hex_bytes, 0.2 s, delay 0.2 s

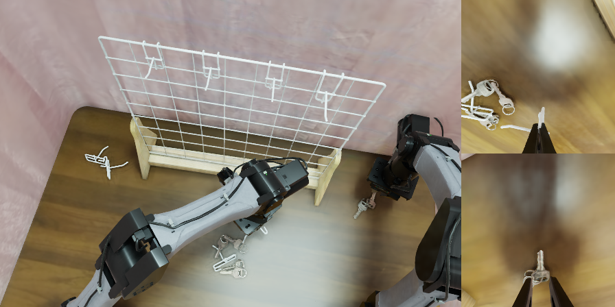R 381 902 294, 0 100 -1, 87 0 -48, 20. L 60 875 215, -1 100 0, 77 1 64, 2. Camera 947, 1 92 40, 100 -1 0

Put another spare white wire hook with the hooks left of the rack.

7E27F78098167F7800C748227E87FC7FE7FD7EDFF4
